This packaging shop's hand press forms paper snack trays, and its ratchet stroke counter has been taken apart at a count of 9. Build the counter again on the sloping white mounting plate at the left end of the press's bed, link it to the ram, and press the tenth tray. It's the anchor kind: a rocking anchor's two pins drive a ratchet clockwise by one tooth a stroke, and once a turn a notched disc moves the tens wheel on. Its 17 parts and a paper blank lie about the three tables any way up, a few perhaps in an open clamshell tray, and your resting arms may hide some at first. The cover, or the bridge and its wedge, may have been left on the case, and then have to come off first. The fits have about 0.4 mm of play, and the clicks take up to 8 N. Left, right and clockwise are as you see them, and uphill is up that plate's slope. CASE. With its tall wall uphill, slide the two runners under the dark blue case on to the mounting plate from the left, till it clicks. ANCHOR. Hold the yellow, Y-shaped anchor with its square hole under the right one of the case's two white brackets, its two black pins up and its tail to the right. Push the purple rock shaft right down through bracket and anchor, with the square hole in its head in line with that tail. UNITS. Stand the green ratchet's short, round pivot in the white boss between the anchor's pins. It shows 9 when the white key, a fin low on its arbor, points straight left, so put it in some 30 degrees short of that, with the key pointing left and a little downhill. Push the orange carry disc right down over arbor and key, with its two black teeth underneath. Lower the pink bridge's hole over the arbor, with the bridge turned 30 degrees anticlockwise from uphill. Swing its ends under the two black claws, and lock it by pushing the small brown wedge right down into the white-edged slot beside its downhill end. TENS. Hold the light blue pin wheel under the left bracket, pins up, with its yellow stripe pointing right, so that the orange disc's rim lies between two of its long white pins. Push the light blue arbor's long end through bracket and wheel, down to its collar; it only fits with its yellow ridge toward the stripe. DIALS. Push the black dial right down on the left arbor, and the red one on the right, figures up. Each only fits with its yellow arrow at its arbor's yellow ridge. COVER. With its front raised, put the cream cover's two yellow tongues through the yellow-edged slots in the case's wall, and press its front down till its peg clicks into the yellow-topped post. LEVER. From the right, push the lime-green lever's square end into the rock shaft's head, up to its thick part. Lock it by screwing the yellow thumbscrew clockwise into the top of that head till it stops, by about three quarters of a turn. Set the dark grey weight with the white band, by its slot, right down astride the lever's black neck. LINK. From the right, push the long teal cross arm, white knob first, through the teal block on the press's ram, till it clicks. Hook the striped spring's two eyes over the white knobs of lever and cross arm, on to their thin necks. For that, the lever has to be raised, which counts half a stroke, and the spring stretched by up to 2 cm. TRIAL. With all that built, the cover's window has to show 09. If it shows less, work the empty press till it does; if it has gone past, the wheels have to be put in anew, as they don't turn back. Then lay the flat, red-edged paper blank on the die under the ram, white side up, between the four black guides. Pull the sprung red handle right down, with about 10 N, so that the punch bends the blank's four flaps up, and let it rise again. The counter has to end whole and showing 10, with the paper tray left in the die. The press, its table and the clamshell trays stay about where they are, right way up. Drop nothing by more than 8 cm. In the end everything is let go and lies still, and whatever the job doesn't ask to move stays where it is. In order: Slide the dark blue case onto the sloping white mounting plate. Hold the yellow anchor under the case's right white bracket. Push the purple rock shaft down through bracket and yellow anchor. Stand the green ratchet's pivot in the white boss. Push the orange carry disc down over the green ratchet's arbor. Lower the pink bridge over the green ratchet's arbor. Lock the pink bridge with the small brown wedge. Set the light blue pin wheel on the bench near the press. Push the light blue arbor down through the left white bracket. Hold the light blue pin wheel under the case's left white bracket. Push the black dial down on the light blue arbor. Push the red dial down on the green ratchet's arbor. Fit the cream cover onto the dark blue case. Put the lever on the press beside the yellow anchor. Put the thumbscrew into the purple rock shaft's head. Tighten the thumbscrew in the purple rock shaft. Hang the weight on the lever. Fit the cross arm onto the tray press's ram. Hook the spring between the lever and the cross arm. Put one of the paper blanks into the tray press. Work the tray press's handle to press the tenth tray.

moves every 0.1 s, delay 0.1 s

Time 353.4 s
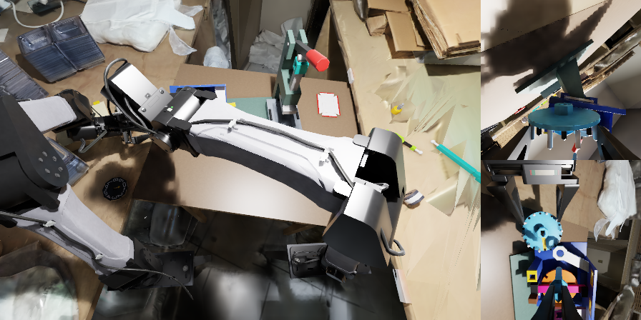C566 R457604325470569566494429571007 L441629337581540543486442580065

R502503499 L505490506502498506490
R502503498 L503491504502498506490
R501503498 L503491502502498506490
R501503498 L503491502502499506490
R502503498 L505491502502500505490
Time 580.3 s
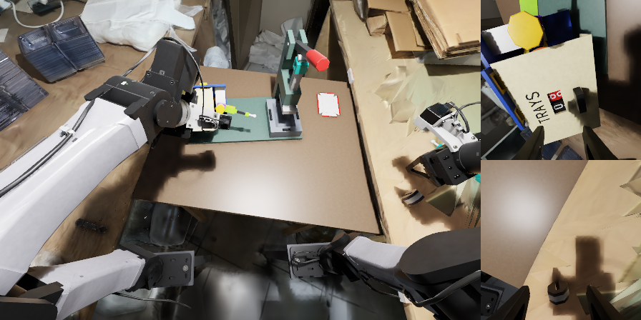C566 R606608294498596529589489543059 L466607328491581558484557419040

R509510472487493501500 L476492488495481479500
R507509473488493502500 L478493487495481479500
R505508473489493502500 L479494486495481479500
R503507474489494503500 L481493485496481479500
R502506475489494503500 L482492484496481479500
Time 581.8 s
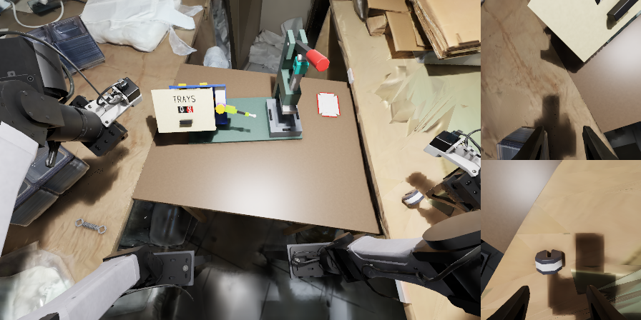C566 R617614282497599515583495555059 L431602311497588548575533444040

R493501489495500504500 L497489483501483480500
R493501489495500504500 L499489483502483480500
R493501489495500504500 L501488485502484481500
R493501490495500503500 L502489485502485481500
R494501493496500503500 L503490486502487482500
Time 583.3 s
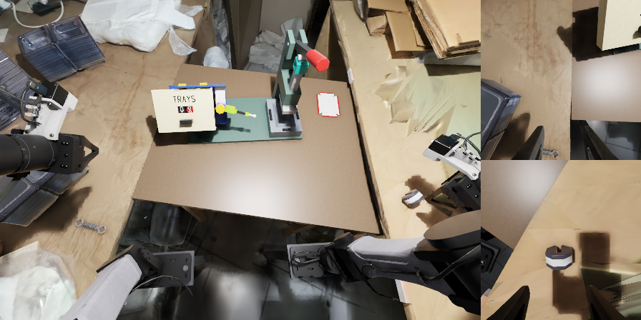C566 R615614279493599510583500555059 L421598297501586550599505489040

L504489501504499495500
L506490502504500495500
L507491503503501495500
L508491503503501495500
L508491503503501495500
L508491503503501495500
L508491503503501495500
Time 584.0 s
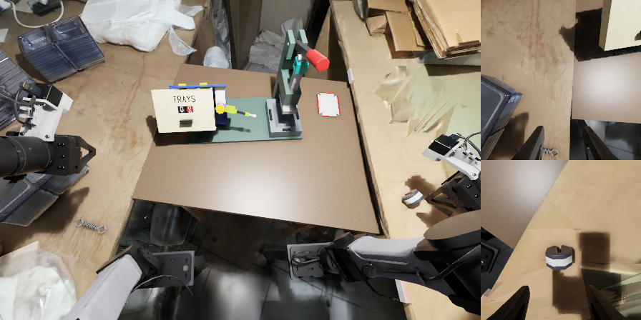C566 R615614279493599510583500555059 L420598297501586551600504492040

L507492503503501496500
L505494502502500497500
L503497501
hold
hold
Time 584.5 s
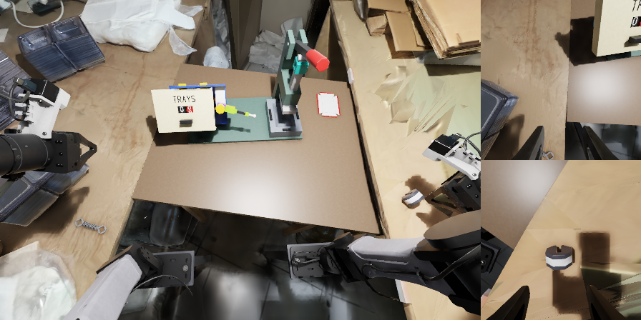C566 R615614279493599510583500555059 L422596298504584553600500491040

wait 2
R504503502501499498500
R508506504501498496500
R509513504501497495500
R508520505501497495500
R504526503500497497500
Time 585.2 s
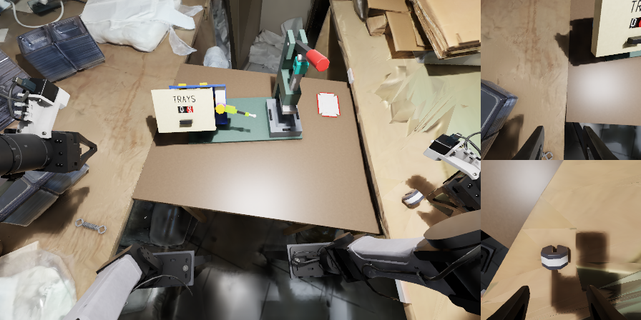C566 R617615280495599511583498556059 L422595298505584553600500491040

R502527502500497498500
R502525502500498498500
R501524502
R500523503
R500522503500500499500
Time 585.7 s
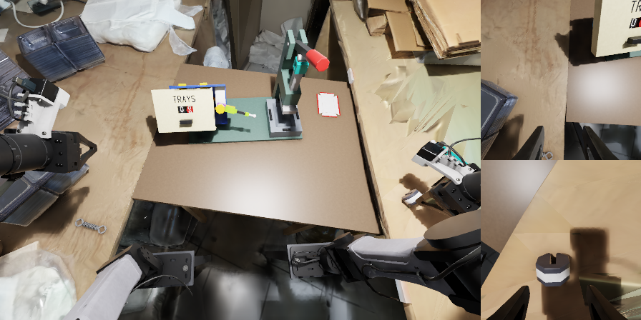C566 R617623280495599511582498557059 L422595298505584553600500491040

R500517503
R500516502
R498516502
R497515502
R496514502499499501500
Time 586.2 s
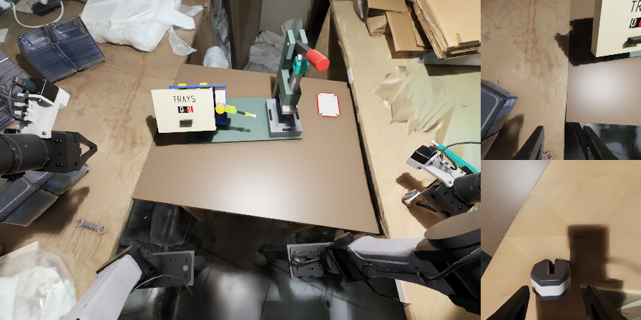C566 R617627280496599511582497557059 L422595298505584553600500491040

R496514502
R494514500
R492513499498499502500
R493510500
R495508501
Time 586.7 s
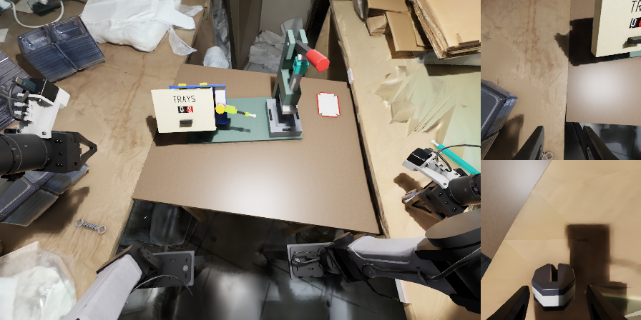C566 R616629280495599511582498557059 L422595298505584553600500491040

R495508501
R495508501
R495508501
R496507500
R498505500
R500502500
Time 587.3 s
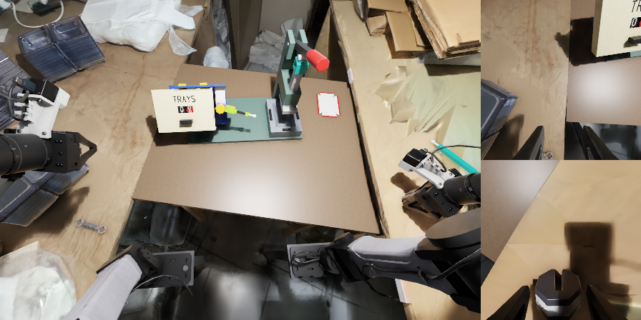C566 R615631280494599510581500558059 L422595297504584553600500492040

hold
hold
hold
hold
R499500500500500501460
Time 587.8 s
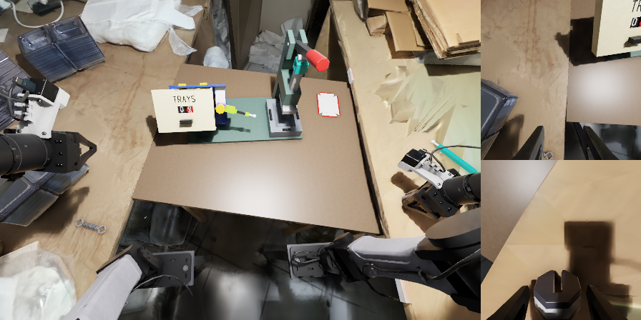C566 R615631280494599509582499558059 L422595297504585553600500492040

R499500500500500501460
R500500500500500501460
R500500500501500500461
R500500500501500500460
R499500500500500501460
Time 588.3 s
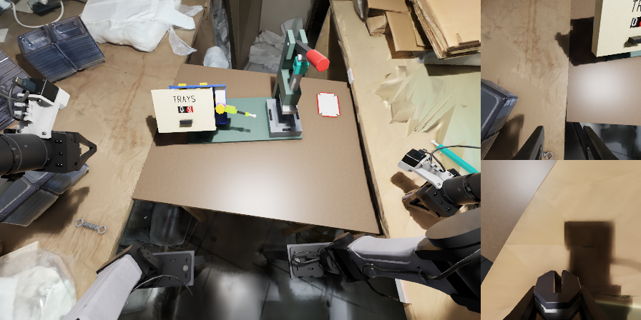C566 R615631280494599509582499558040 L422595297504585553600500492040

R495497497499500502490
R491494495498500504490
R490484495498500505490
R490475495498500505490
R497470498500500502490
R506470503502500497490
R504478503502500497490
R501483501
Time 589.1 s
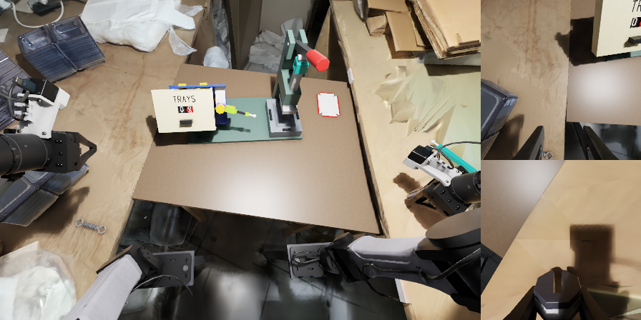C566 R615626280493599509582501558040 L422595297504585553600500492040

R499486500
R499486500
R500486500
R500486500
R500488500
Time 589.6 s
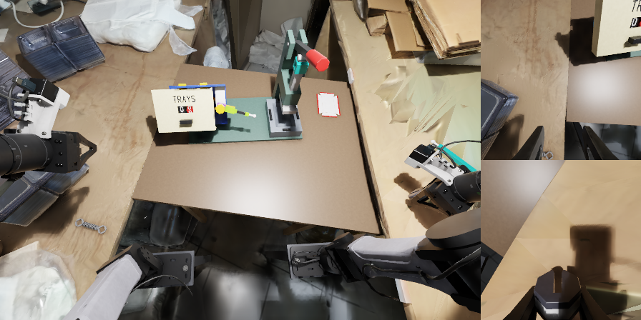C566 R615625280493599509582501558040 L422595297504585553600500492040

R499491500
R498494500
R499495500
R500496501
R501498501
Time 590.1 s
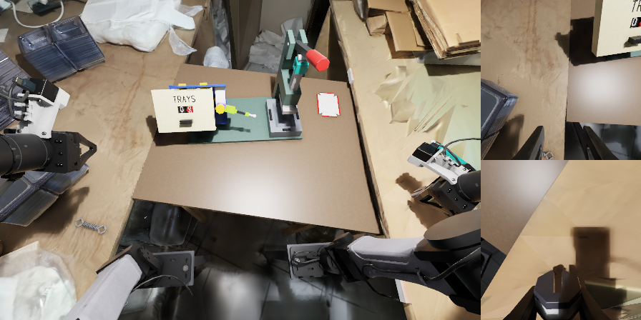C566 R615623280493599509582500558040 L422595297504585553600500492040

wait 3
R501502506500500498490
R501503511499501496490
R493506523498498494490
R488508531497496492490
R491509525498497492490
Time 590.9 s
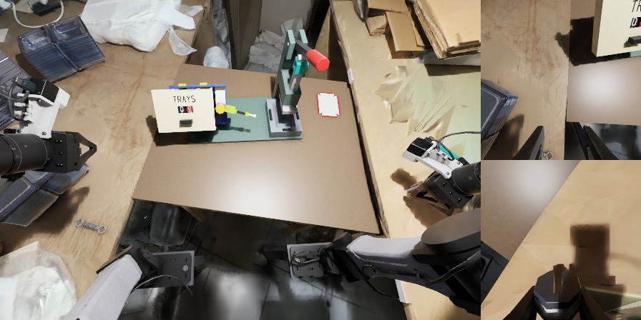C566 R612622284495600508580499561040 L422595297504585553600500492040

R488511522499497492490
R484514520498497492490
R478515525498495492490
R485513520499496493490
R485513518500497493490
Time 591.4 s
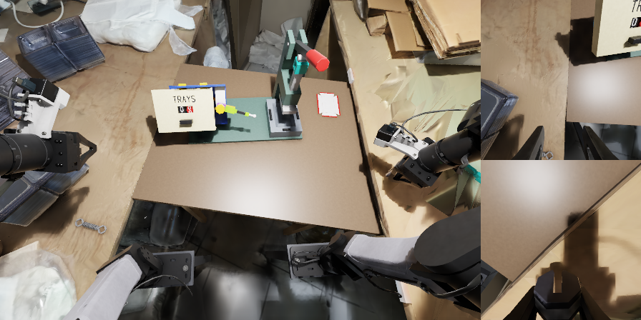C566 R601624295500600506572496570040 L422595297504585553600500492040

R482514518500496492490
R474515522501493492490
R482512517501495494490
R483512515502497493490
R480512515503496492490
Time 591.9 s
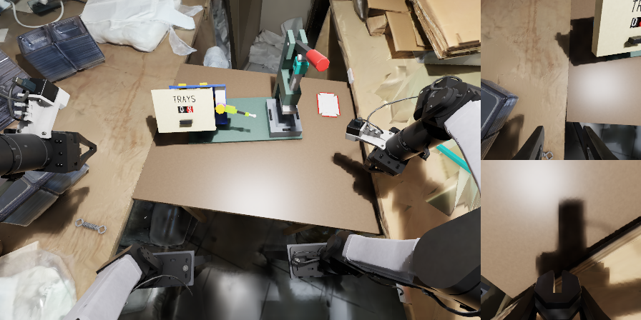C566 R590626302503600506563493577040 L422595297504585553600500492040

R472513517503494492490
R467513517504492493490
R468513516505494492490
R472513514505495492490
R470512512506495493490
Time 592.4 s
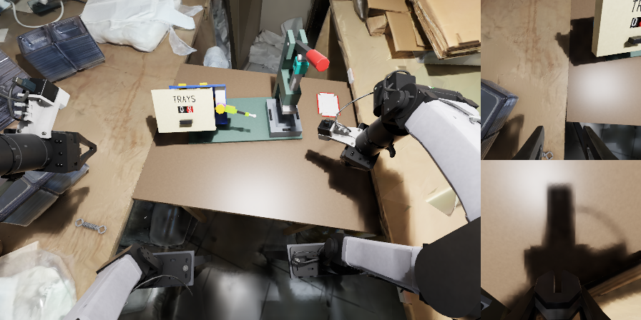C566 R575629307507599508551490585040 L422595297504585553600500492040

R470512511507495493490
R473511510507495493490
R471511508507495494490
R470511507508495494490
R475511506508496495490
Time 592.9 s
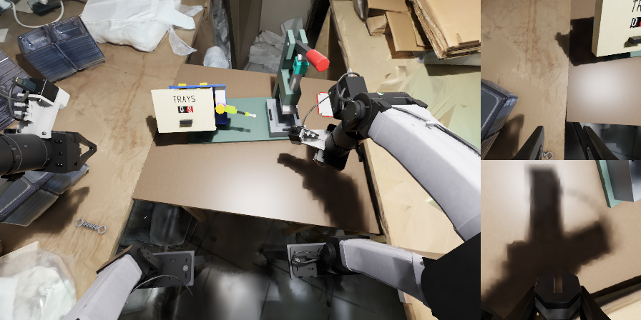C566 R559631308510599512539485591040 L422595297504585553600500492040

R472510505509495495490
R471509505511495495490
R477508506510496496490
R477505511512497496490
R477502516514497496490
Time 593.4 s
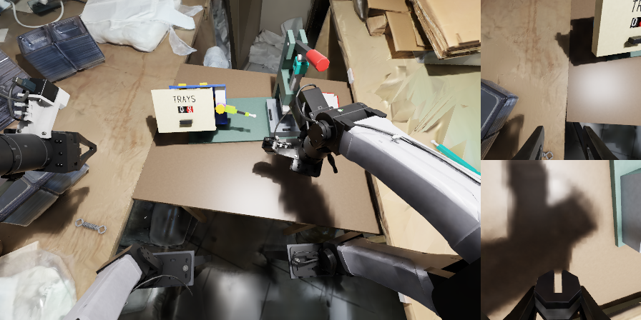C566 R545633306510598518526480594040 L422595297504585553600500492040

R474498525517497496490
R473494531518498498490
R477490538519501498490
R476486544520502499490
R473482547521502500490
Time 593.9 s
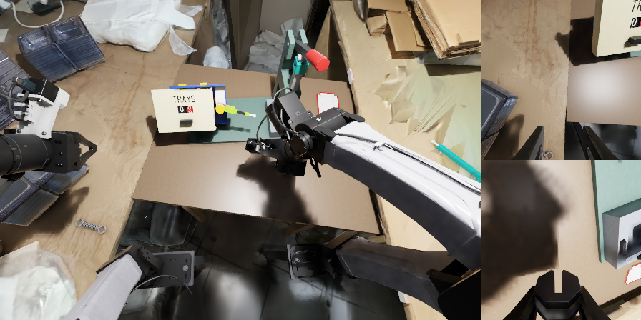C566 R535631309510595531519468593040 L422595297504585553600500492040

R471481547521502501490
R472481544521503502490
R472482542520503502490
R473482540520504503490
R472481539519504503490
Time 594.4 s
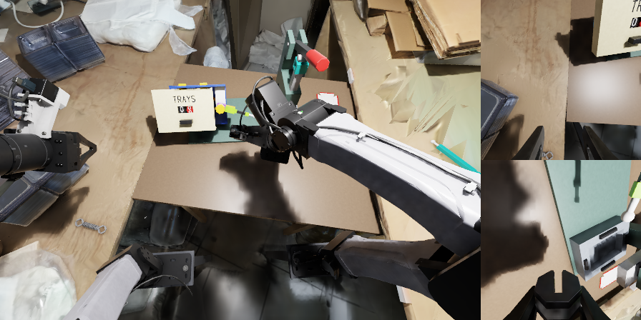C566 R525625318507589545518455587040 L422595297504585553600500492040

R472481537519504504490
R472480536519504504490
R473481534518504504490
R474481533518504504490
R475481532518504505490
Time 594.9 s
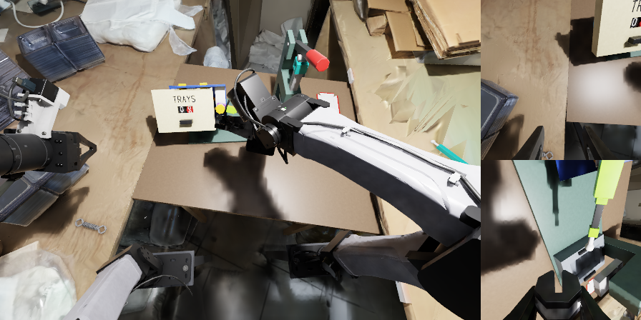C566 R516620324504584554518446582040 L422595297504585553600500492040

R475481531517504505490
R476482530517504505490
R476482529516504506490
R477483528516504506490
R478484527515504506490
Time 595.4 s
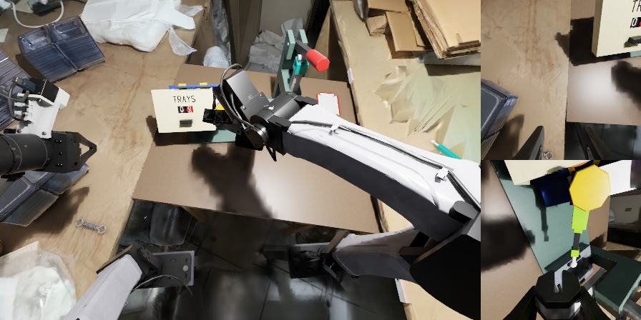C566 R509616327501579561519440578040 L422595297504585553600500492040

R479487527514503505490
R481490527512502505490
R485491526512503505490
R487493526511503504490
R488495526511503504490
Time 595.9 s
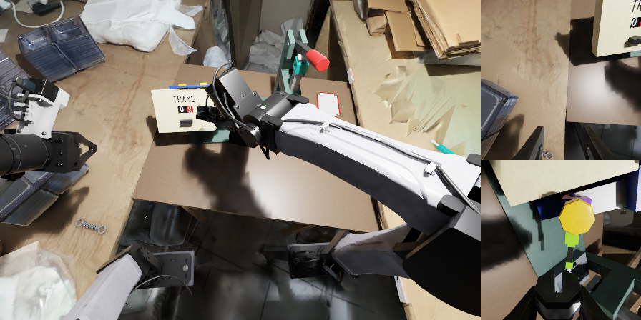C566 R505615329499577563520438576040 L422595297504585553600500492040

R489496526510503504490
R490497526510503503490
R493496524510503503490
R494496522509504502490
R495495522509503502490
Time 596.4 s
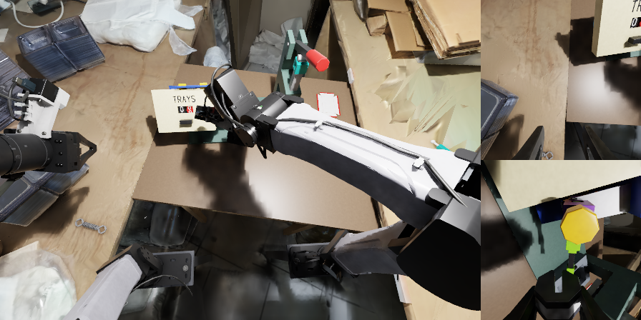C566 R504617330499577563520438576040 L422595297504585553600500492040

R494495521509503502490
R494494521509503502490
R494494521509503502490
R494494521509503502490
R494494521509503502490
R494493520509503503490
R495490517509502503490
R495489514508502504490
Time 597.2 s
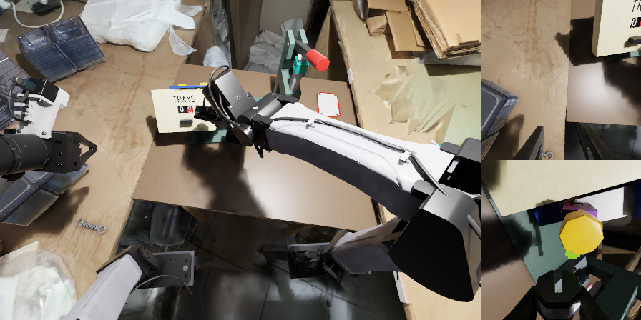C566 R504618332501576565520436574040 L422595297504584553600500492040

R496491510506501503490
R497494506504500502490
R498497503
hold
hold
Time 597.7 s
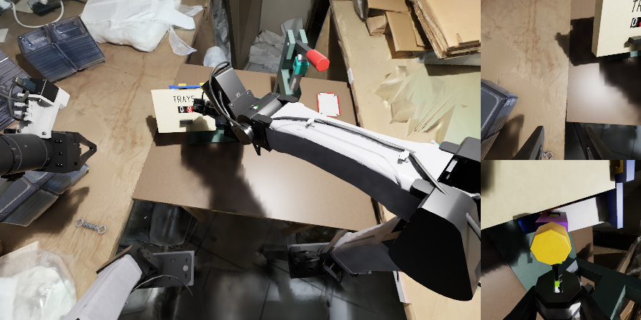C566 R502615335499572570523432570040 L422595297504584553600500492040

hold
R501501498
R501501498
R501501498
R501501498
R501501498
R501501498
R501501498
R501501498
R501501499
R501501498
R501502498
R501503498
R502504498498500500490
R502506498
R502507498498500499490
R501508498
R501509498
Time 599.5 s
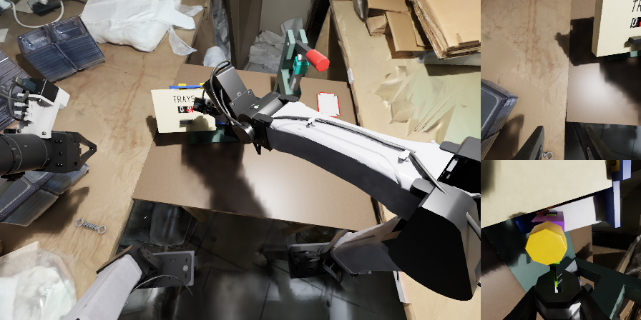C566 R503615336500571570523432569040 L422595297504584553600500492040

R501509498497500499490
R501509498497500499490
R501509498497500499490
R500509498497500499490
R500509498497500499490
R500509498
R500509498
R500507498
R501504498
R501502498
R501501499
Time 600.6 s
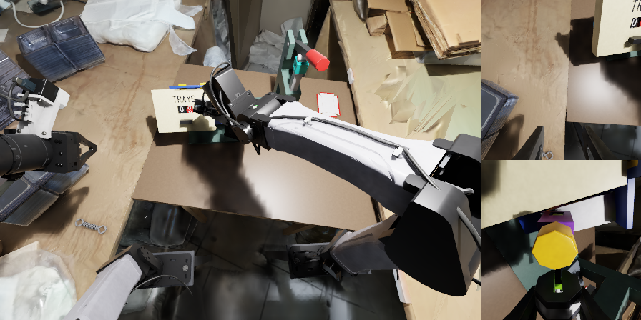C566 R503617336500573569523433571040 L422595297504584553600500492040

hold
hold
hold
R500501500
R500501501
R499501501
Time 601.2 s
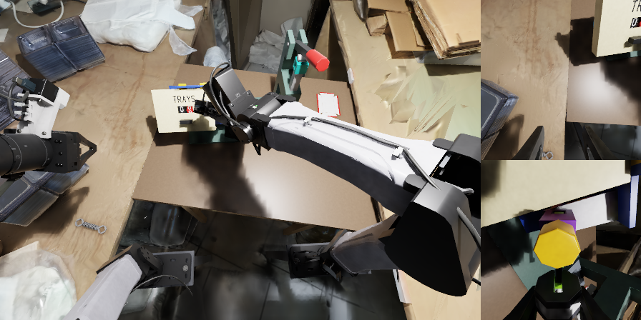C566 R503617335500573568523434571040 L422595297504584553600500492040

R499502502
R498502502
R498501503
R497500503
R497500504
R496500503
R495500504
R495500504
R495499504
R495499503
R495499503
R495499503
R495499503
